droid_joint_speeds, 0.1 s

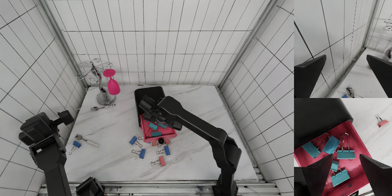R joints 52 114 114 -82 22 70, 302 -27 198, 38 -14 -91, -35 -94 -1, 56. L joints 38 53 45 -10 0 0, 266 513 282, 75 59 -31, 62 -79 0, 86. Camera -41 58 802, 64 0 -77, 0 -100 0

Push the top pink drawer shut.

[0.42, -0.60, -0.73, 0.29, -0.04, -0.54, 0.33, 0.00, 0.00, 0.00, 0.00, 0.00, 0.00, 0.00]
